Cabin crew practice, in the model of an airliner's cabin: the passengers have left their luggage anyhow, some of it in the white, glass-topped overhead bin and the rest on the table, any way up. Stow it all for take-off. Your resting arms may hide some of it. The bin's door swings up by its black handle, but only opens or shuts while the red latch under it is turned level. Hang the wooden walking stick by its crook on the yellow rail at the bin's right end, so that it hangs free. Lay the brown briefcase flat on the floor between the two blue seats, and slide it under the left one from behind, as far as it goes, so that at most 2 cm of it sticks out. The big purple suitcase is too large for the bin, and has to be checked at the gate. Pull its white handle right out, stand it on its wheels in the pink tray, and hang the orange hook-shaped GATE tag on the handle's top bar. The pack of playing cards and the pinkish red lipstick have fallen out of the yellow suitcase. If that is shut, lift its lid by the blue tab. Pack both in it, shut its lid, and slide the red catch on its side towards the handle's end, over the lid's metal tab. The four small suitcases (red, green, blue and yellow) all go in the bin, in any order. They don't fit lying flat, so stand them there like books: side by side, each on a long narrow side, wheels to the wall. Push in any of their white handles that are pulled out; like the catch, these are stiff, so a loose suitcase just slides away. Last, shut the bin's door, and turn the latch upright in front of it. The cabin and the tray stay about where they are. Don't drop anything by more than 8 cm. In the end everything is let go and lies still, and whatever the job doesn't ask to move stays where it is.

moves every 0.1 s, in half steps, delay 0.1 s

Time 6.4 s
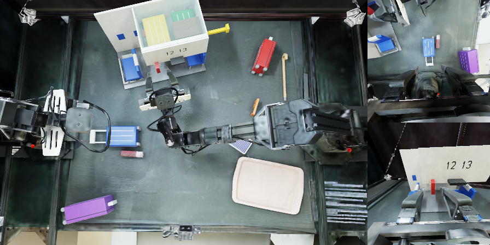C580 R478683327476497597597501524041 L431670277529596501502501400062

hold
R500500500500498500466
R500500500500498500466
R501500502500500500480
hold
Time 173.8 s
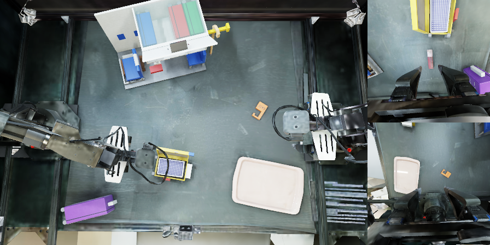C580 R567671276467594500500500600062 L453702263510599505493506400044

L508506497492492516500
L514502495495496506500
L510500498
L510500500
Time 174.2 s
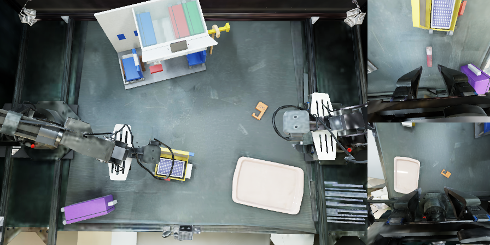C580 R567671276467594500500500600062 L452703263500600502496502400043

L508500501
L508500501
L508500501
L506500501
L506500501
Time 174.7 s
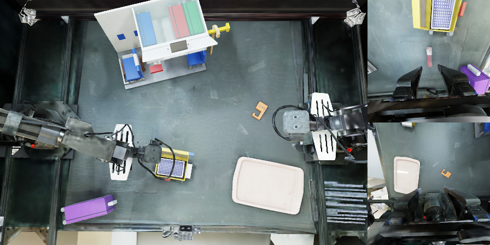C580 R567671276467594500500500600062 L453703263500600501497501400043

L504500499
hold
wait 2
L503520498498500494500
L503538498498500490500
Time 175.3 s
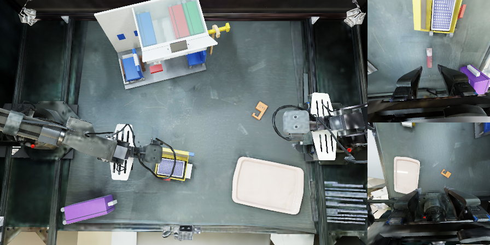C580 R567671276467594500500500600062 L454703262501600501497501400043

L499548498496500491500
L493536500
L490532502
L485530503
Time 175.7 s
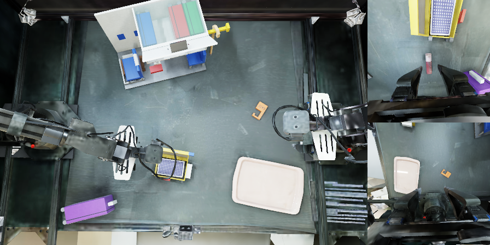C580 R567671276467594500500500600062 L456708262507600499497499400043

L485530503502502506500
L485528503
L485526503
L485524503
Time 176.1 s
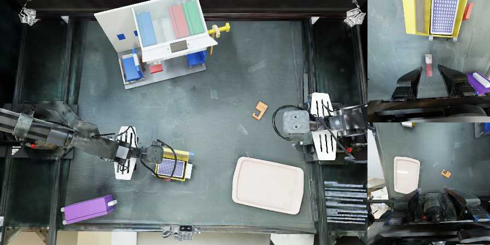C580 R567671276467594500500500600062 L455712262506600499496499400043

L483524504
L483522504
L485516503
L488510504
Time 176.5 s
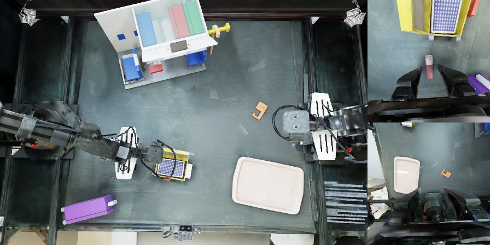C580 R567671276467594500500500600062 L455715262506600499496499400043

L488508504
L485508503
L487508502
L488506504
L490506502
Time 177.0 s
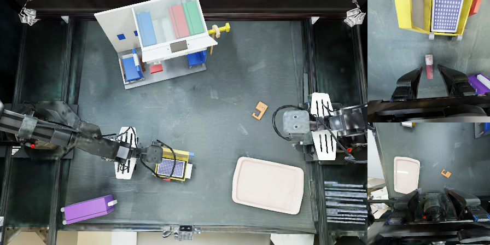C580 R567671276467594500500500600062 L454716262506600499496499400043

L494504502
hold
hold
hold
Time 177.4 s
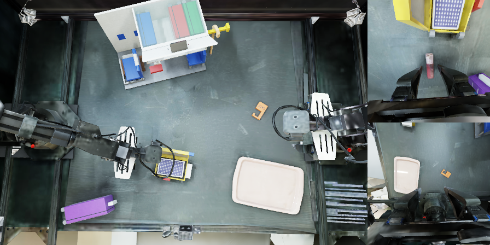C580 R567671276467594500500500600062 L453716262505600499496499400043

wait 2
L502498499500500500466
L500498500501500502466
L500498500501500502479
L502498499500500500491
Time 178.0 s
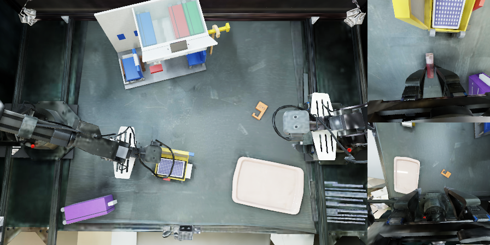C580 R567671276467594500500500600062 L453716262504600499496499400019

L502500499500500500491
L503498498500500500491
L493468500501500504490
L482442503502500510490
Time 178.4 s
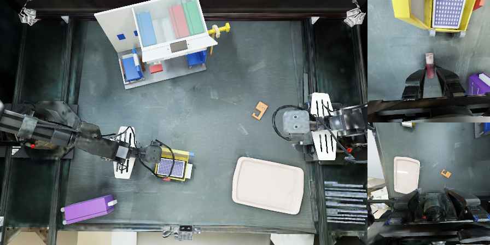C580 R567671276467594500500500600062 L452716263503600500496500400019

L494422495501500504490
L510416483500502497490
L540434450499506496490
L563450419499510496490
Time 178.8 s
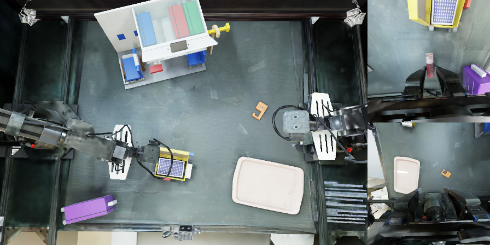C580 R567671276467594500500500600062 L451705262499600501496501400019

L582470405500508497490
L592480408
L610480452500504497490
L621480491499506498490
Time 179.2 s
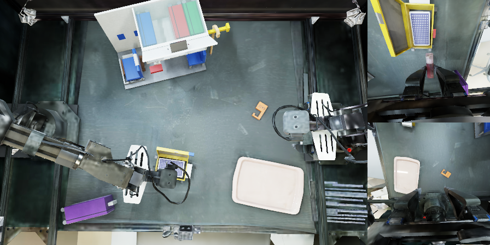C580 R567671276467594500500500600062 L465700247499600501492501400019

L620488521499506496490
L613496533497504492490
L573516520497504492490
L537534508
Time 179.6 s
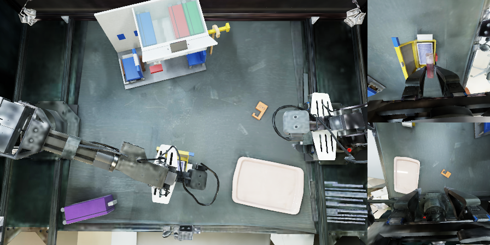C580 R567671276467594500500500600062 L484701249499600501488501401019

L515524497
L507506495
L500496497
L500494497
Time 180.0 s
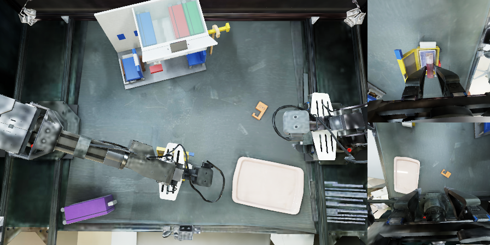C580 R567671276467594500500500600062 L487705250501600501488501401019

L499496498
L499494498
L499494498
L500494497
L502492499
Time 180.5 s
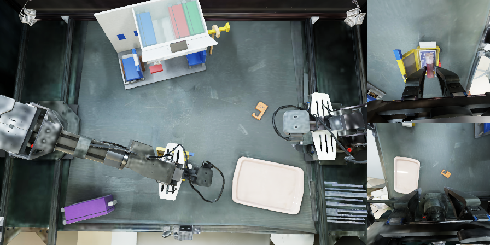C580 R567671276467594500500500600062 L487706250501600501488501401019

L499492498
L500494497
L500494497
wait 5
L496506501502502506490
L490512500502504513490
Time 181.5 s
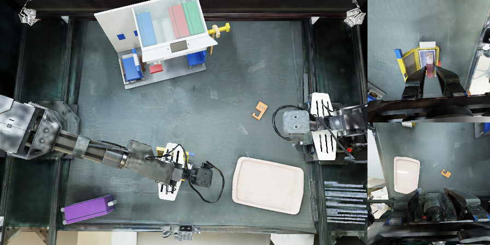C580 R567671276467594500500500600062 L487705250501600501488501401019

L496522498500504510490
L504528495
L508530497
L505524497
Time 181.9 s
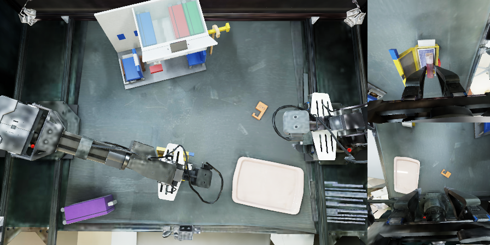C580 R567671276467594500500500600062 L486707249498600501486500401019

L502522499
L498526501
L497530502
L494532502
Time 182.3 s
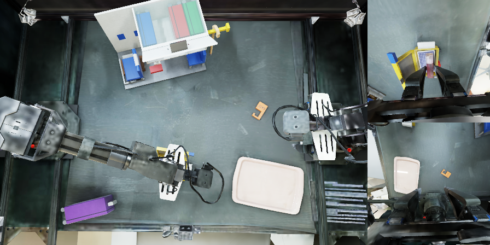C580 R567671276467594500500500600062 L487708249499600500486500401019

L494526502
L494524502502500506490
L496520501502500506490
L497516502
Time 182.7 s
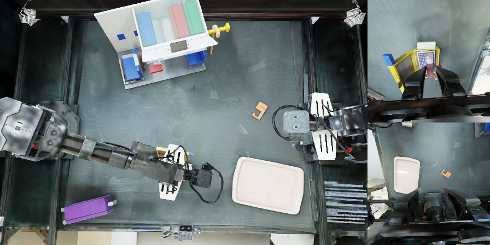C580 R567671276467594500500500600062 L486710249498600500486500401019

L500514503
L498514501
L500510500
L502504499
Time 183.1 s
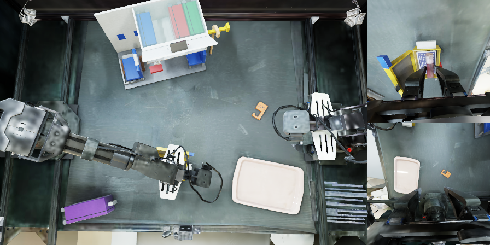C580 R567671276467594500500500600062 L486712249496600501486500401019

hold
hold
hold
hold
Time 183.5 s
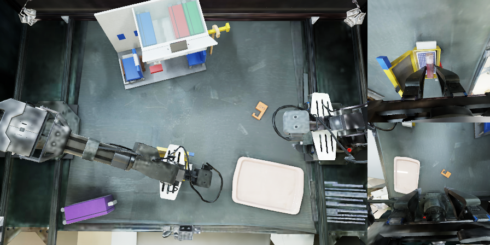C580 R567671276467594500500500600062 L486712249496600501486500401019

hold
L500500500500500500514
L500500500500500500513
L500500500500500500509
hold
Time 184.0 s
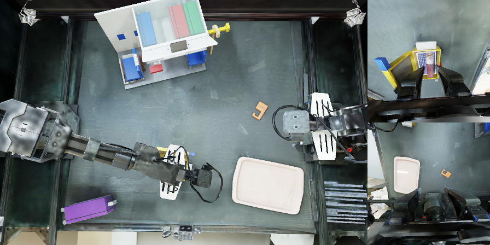C580 R567671276467594500500500600062 L486712249496600501485501401030

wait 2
L491458504501500504500
L480420507502500510500
L485390506502500506500
L497378502
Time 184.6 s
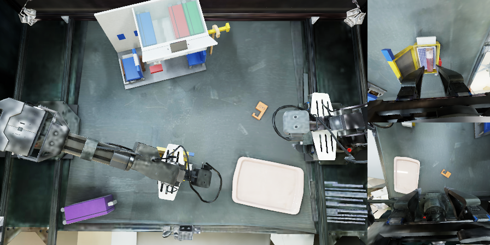C580 R567671276467594500500500600062 L483706250491600502485501401030

L510378518498500494500
L514382534497498492500
L528398568498496487500
L541414593497494482500
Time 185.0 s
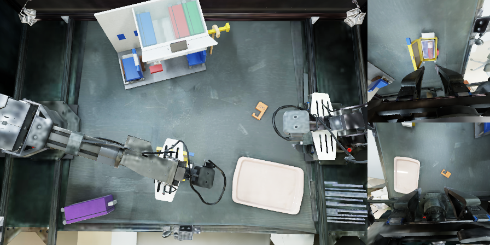C580 R567671276467594500500500600062 L484687253492600502484501401030

L543472599498494480480
L540520599499494481480
L523560572501498487479
L508578550501498494489
